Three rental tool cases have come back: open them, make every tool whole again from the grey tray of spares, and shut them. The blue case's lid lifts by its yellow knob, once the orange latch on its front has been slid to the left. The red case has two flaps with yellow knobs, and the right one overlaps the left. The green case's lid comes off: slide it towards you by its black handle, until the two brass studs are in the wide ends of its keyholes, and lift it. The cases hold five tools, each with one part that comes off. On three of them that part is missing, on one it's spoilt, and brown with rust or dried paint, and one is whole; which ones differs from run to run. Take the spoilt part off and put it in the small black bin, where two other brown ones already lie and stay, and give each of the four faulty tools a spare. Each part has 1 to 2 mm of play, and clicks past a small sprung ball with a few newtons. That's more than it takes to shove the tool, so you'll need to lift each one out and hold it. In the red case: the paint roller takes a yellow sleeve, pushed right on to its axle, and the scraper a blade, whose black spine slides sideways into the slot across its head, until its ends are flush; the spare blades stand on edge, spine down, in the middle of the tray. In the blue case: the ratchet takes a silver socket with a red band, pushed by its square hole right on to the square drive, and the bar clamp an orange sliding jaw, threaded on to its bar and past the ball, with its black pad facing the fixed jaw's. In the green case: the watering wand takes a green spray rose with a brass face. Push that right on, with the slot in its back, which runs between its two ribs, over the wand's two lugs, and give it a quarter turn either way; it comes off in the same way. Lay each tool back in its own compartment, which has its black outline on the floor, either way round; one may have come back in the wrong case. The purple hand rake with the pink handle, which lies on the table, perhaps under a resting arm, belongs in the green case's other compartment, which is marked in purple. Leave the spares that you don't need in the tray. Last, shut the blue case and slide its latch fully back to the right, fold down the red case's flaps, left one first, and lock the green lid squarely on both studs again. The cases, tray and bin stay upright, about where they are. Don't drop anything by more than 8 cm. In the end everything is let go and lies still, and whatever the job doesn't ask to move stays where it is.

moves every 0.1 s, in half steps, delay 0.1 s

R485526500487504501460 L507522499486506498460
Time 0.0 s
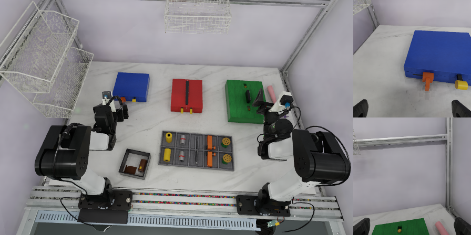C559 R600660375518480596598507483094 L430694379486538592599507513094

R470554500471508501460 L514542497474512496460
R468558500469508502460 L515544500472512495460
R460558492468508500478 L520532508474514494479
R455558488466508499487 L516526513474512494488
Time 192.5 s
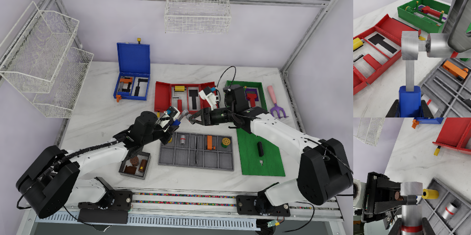C559 R516672347415550514551575541022 L503685348566550556564501423022

R483494519507490503490 L505502493
R483492521509490504490 L506502492498506499490
R483492519508492506490 L508502490498508499490
R484490524508494506490 L509502489498508499490
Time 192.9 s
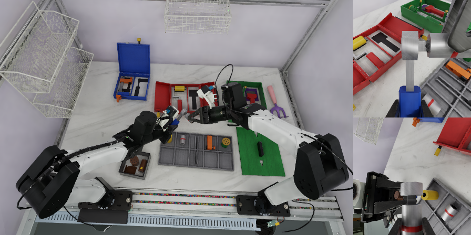C559 R515673348415551512551575542022 L502685349565550557566501425022

R482488527508496506490 L511500489499508497490
R483486532510496506490 L511500489499508497490
R484488528510498506490 L508500492
R487490525511498505490 L503502497
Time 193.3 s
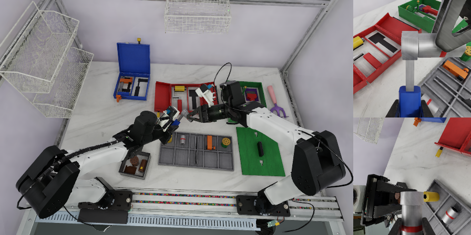C559 R514672349414551510550576543021 L503685348566550556564500423022

R488490523511498505490 L504502495
R488488523511500505490 L504502495
R488488523511500505490 L503500497
R488488523511500505490 L503500497
R488488523511500505490 L503500497
R489488521511500505490 L504500495
R492486518511500505490 L505498493
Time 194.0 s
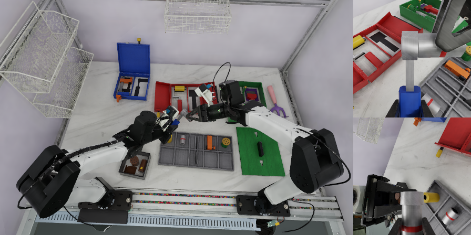C559 R514673350414550509549576542021 L502685348566550556565500424022

R495486517512500503490 L508498492
R496486516512502503490 L508498490500506500490
R496488514510502502490 L508500490500508500490
R496488514510502502490 L509500489500508500490
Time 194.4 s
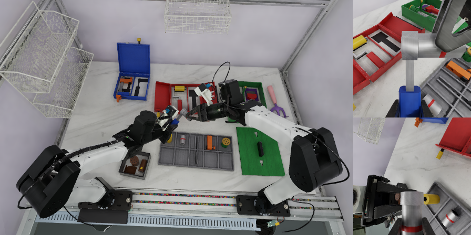C559 R513673351414550509548576543021 L502685349565550557566500425022

R496488514510502502490 L509500489500508500490
R496488514510502502490 L509500489500508500490
R496488514510502502490 L509500489500508500490
R496488514510502502490 L509500489500508500490
R496488514510502502490 L509500489500508500490
R496488514510502502490 L509500489500508500490
R498488514510502502490 L509500489500508500490
R498488514510502502490 L509500489500508500490
R496488514510502502514 L509500489500508500490
R497488512510502502514 L509500489500508500490
R497488512510502502512 L509500489500508500490
R505508493 L486502514499492502490
R508524480485500494500 L470504531501480503490
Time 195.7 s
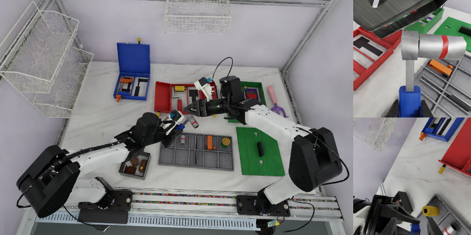C559 R512668355412545516546572551034 L507685343574549547554499416022

R510528476483498493500 L469504533500478504490
R526520474485504494500 L476502527501480503490
R543508475489508495500 L483502521501484503490
R569512481492512488500 L488500514501488503490
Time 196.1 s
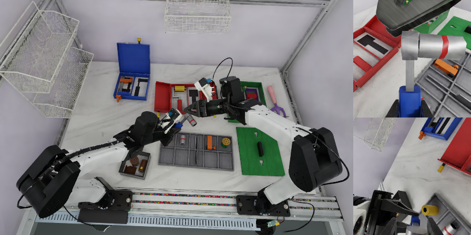C559 R513669354413546515547573549034 L505685345571550550558500419022

R584514491497514481500 L492500510500492500490
R582522495497514477500 L496500505
R582538501494514472500 L484508513492494503490
R580546510491514468500 L472516521484490506490
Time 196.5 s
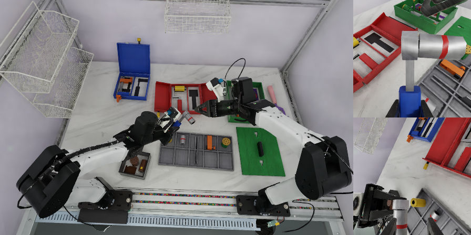C559 R524669356418552523556569546034 L503685347568550554562500422022

R585544520494514467500 L462524528478488510490
R563528515496510474500 L476516520482494508490
R561528519495510476500 L473514528479492509490
R564534522493512475500 L465514537479488509490
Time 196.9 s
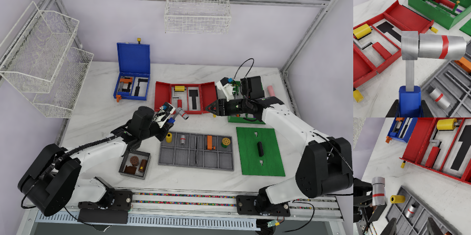C559 R536673360427562530568560542034 L497688352560558555569497428022

R577538530492516473500 L456512553476484510490
R559530520492512477500 L470510535482490508490
R558528517492512477500 L471510533480490507490
R561528519492512477500 L467510538480488507490
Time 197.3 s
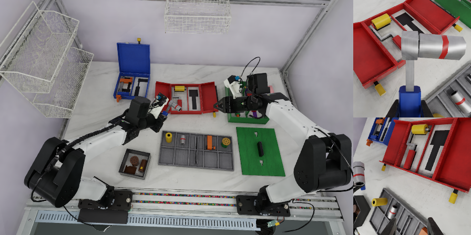C559 R546677366437569535577552536034 L489689361551565556577495436022

R573532528493516475500 L458508554477482508490
R562530522491514479500 L465506544482486506490
R561530519491512479500 L465510542480486507490
R564528522492512477500 L461516542479484509490
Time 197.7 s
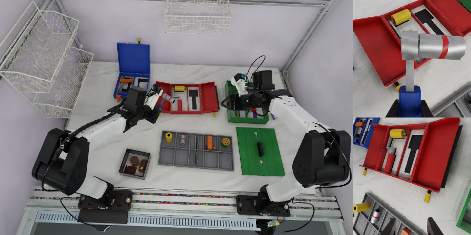C559 R555680371447575540585544530034 L483689369543571556583493445022

R575530529493516475500 L451518555476478512490
R561526521493514480500 L460514540481484509490
R563530520491514479500 L461516538479484509490
R566530523492514477500 L458522539476482510490
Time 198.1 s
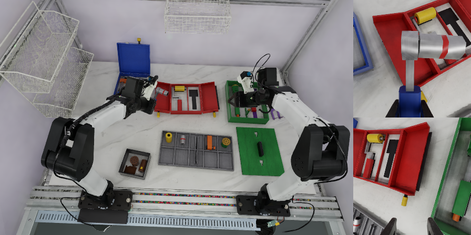C559 R565683377458580544591534524034 L476690378534577554589493455022

R578532530494518474500 L449526555474478511490
R562526517491514479500 L461522536479484509490
R561526519493514480500 L459526531479484509490
R565524525494514478500 L460530529475484509490
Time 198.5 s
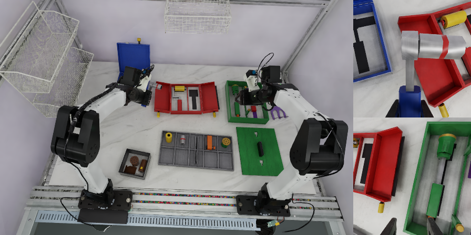C559 R575686382471584546596524517034 L468692388525583551594493466022

R580530531493518475500 L452532547472480510490
R589532535494520474500 L444536551471476512490
R589532535494520472500 L440538545469474511490
R586530538496520472500 L442542536467476512490
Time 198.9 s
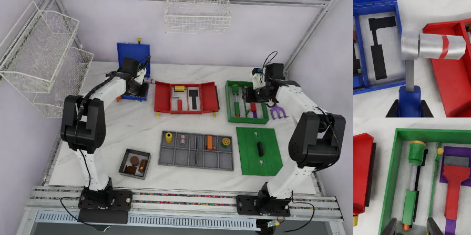C559 R586689388484587548599513509034 L461695398516588545597494477022

R560520527498514480500 L462534514473484508490
R549518523497512486500 L472528514480488507490
R539516516496510490500 L481522514483492504490
R538518518497510492500 L486516529488494502490
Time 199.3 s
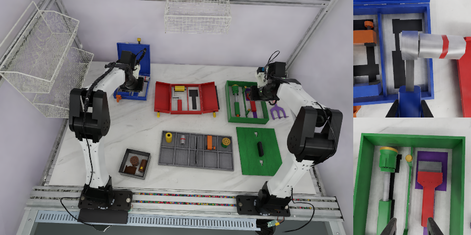C559 R594692392495588548600504503034 L455698404509591540599496486022

R535520515496510494500 L486516529491496501490
R528520510495510496500 L484518517490496502490
R522516509495508496500 L489518511490496502490
R518512508495506496500 L494518508490498502490
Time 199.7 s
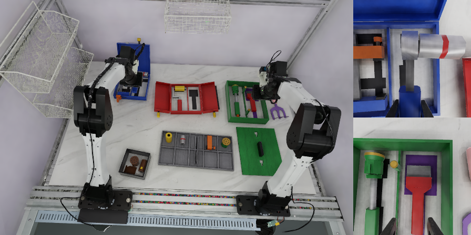C559 R599694395500588548600500499034 L453698412507592540599497490022

R517512507496506498500 L496516505491498501490
R514512502496506498500 L496516500491500501490
R512512498496504500500 L494518500491500501490
R507510499496504500500 L495518502491498501490
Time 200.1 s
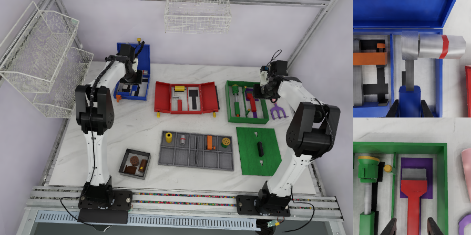C559 R601694396502588548600499498034 L452698414506592540600497491022

R505512498496504500500 L495518507493498501490
R505512498 L497518501491500501490
R505512498 L499516493491500501490
R503510497 L500516489491500501490
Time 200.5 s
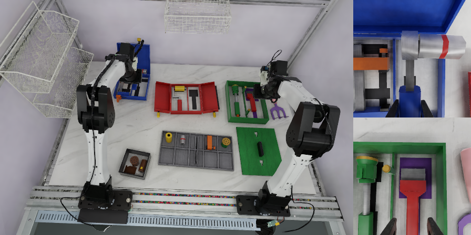C559 R601695396503588548600499497034 L451699416506592540600497492022

R503506497 L500516489491502501490
R502502496 L500516489493502501490
L500516489493502501490
R500502496 L501514492493502501490
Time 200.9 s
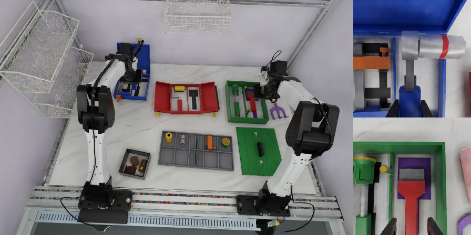C559 R602696396503588547600498497034 L451699416506592539600497493022

R500502496 L500512494
R500502496 L502508496
hold
L502494501
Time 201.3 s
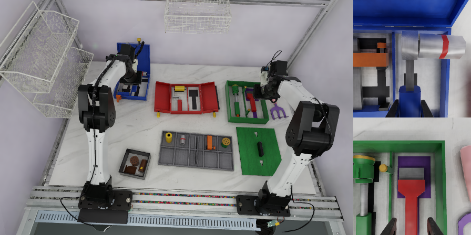C559 R602696396503589546600499496034 L451701415505593536600497493022

L501494503
L501494503
L501494503
L501496503
L501496503
hold
L502496501
hold
R498516499497500501500 L503518503498500499490
R496532498492502503500 L504540506494500500490
R496550498488502504500 L502550505494500500490
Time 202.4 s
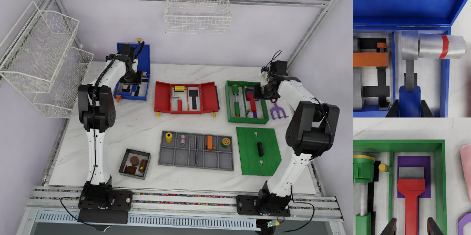C559 R602696396503589546600499496034 L451701415505593536600498492022

R494554500488502504500 L501558503491500501490
R495544502490500502500 L502550496491500501490
R495530502495500502500 L503536497494500500490
R496520505497500501500 L503526499
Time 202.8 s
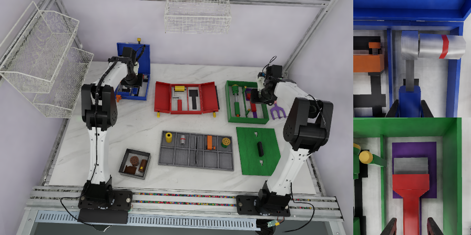C559 R602706395502592539600500495034 L451708415505595532600498492022

R495516507497500501500 L502520501
R497516507 L502520501
R497514507497500501500 L501522498496500500490
R497514507 L502524496
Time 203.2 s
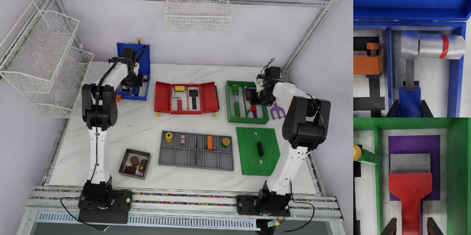C559 R602709394502593536600500494034 L451708416505594533600498492022

R497514507 L502522496
R496512505498500499500 L500518496
R495508507 L500514496
R497504507 L500512494
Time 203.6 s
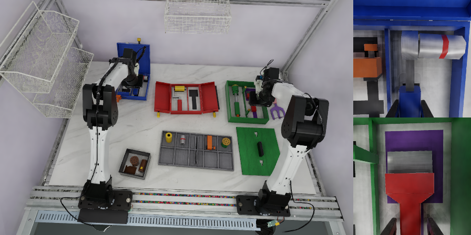C559 R602711394502594535600500494034 L451710416505595532600498492022

R498500506 L500510494496500498514
R498500506 L500506496498500499510
R498500506 L499504497498500499509
R498500506 L502504496
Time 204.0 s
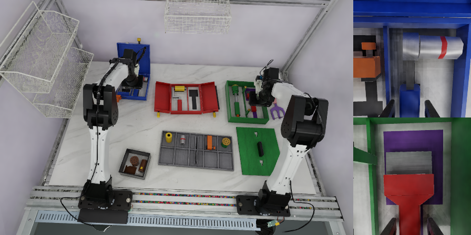C559 R602711395502594535600500494034 L451710416505595531600498492032

R497500503 L499504497
L501504498
R497500501500498500465 L499504497
R497500501502498501465 L501504498
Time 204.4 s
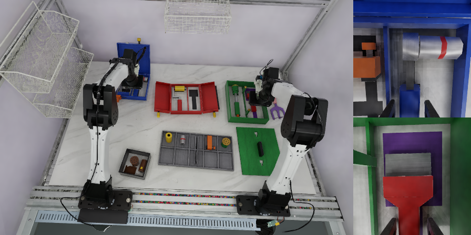C559 R602711395502594535600500494028 L451710416505595531600498492032

R498500499499498502479 L500504496
R496500498499498502479 L500504496
R498500499500498500479 L499504497
hold
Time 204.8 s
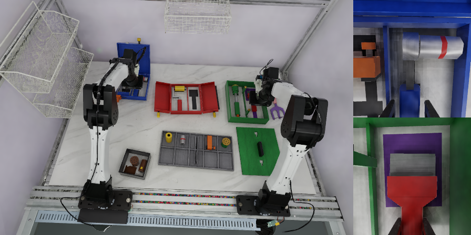C559 R602711395502594535600500494021 L451711416505595531600498492032

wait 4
R498484499504500502490 L500486500503500499500
R498466499506500500490 L500472500504500500500
R498434499513500499490 L500446500511500500500
R498400499522500498490 L502420501515500500500
R498370499529500497490 L502400516527498498500
R498350504534500497490 L503382534538498498500
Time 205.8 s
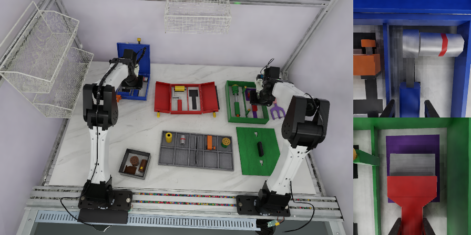C559 R602707395503593538600499494021 L451709415505595531600498492032

R490374504528502496490 L504380558549498497500
R479410498518504499490 L505388576555498497500
R479448493509506499490 L503410566548498498500
R459464489502508501490 L503414566548498500500
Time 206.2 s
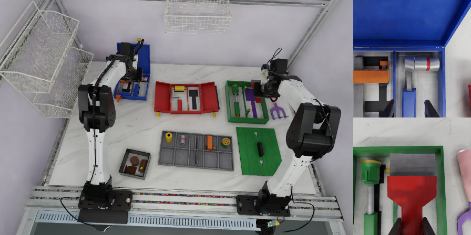C559 R600692396503587548600499495021 L452698422506588547600497492032

R444464490502510501490 L504408564550498499500
R432462491502510501490 L505400565552498500500
R425456497504510500490 L507392566555498499500
R429450503506510500490 L508384568556498500500
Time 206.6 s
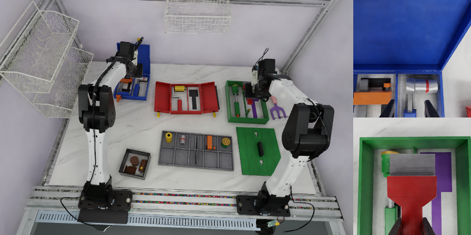C559 R588693394502590544600499496021 L452695430506580560600498493032

R433450509509510499490 L509380567557500498500
R431458510508510501490 L509378567557500498500
R430470508506508500490 L510382565556500500500
R432480508504508500490 L509386562556498500500
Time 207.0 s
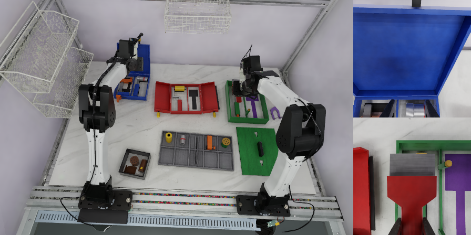C559 R574689395501589546600500497021 L453687439507566575600499492032

R432494508502508501490 L510392560555498499500
R432502508500508500490 L510400560553500498500
R433502509500508500490 L509412558550500499500
R433504509500508500490 L509432556543500501500
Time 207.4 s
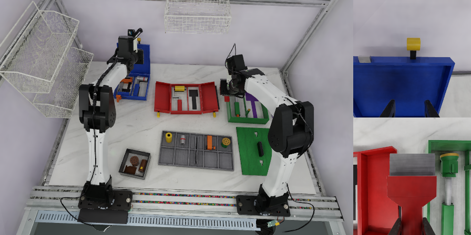C559 R560690395500589545600501499021 L454677447507550587600499492032

R433508509502508501490 L508448553537498500500
R436510508503508499490 L510454550533498499500
R435516505501508498490 L509456536527498498500
R433516509501508498490 L506456522522500498500
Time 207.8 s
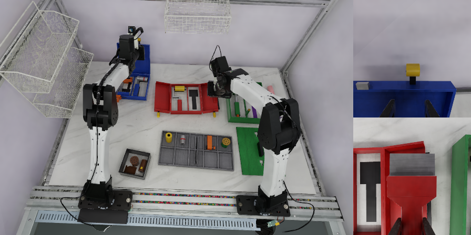C559 R547694395499590543600501500021 L454675454507539592600500493032

R438516509502508501490 L506456511518500499500
R464506509503510499490 L505456509515500500500
R473502508503508499490 L505460509515500500500
R477496514504508500490 L505460509515500500500
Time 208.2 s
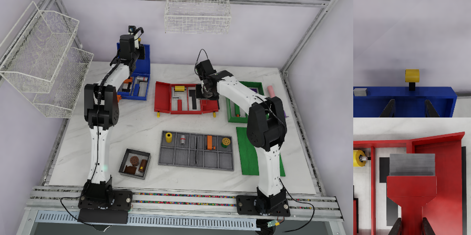C559 R535698395498591541600501502021 L454674455507537593600500493032

R474494515506506500490 L504464506513500499500
R474496511504504500490 L505472504509500499500
R477496508 L502480501
R485494509505504498490 L500488500
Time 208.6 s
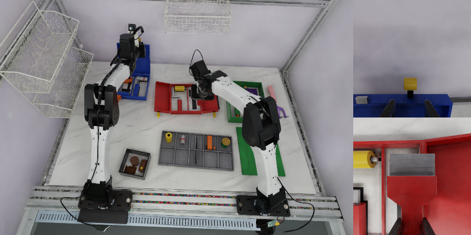C559 R530700396497591541600502502021 L455671456507532594600500492032

R490494509505504498490 L498492499
R494494510505504498490 L498496499
R491492511505504498490 L498496499
R490492513504504500490 L498496499
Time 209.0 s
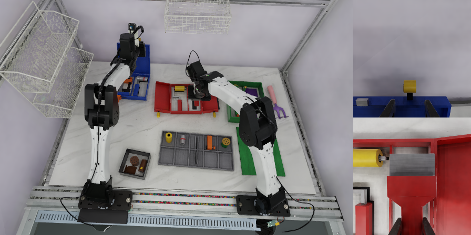C559 R527701396496591541600502504021 L455670457507531595600500492032

R494492510504504500490
R501490509505506498490
R505490509505506498490
R505488509505506498490
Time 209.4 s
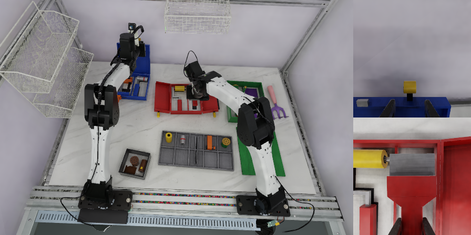C559 R525701396496591541600502504021 L455670457507531595600500492032

R507490509504506500490
R507488509504506500490
R505490509504506500490
R506490507
R505494504
R503496503
